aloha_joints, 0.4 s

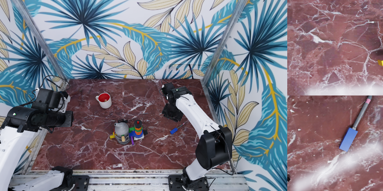R joints 18 92 82 -75 7 47, 293 -233 166, 10 -9 -99, -49 -87 3, 34. L joints -13 62 80 -80 -4 -12, 223 266 281, 46 -4 -89, -1 -100 4, 16. Camera -109 -65 883, 62 -1 -78, 0 -100 1
[-0.218, 1.074, 1.396, -1.399, -0.069, -0.214, 0.17, 0.312, 1.601, 1.426, -1.316, 0.127, 0.816, 0.36]

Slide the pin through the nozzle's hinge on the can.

[-0.227, 1.084, 1.412, -1.375, -0.122, -0.216, 0.16, 0.025, 1.702, 1.345, -1.212, -0.056, 0.942, 0.37]
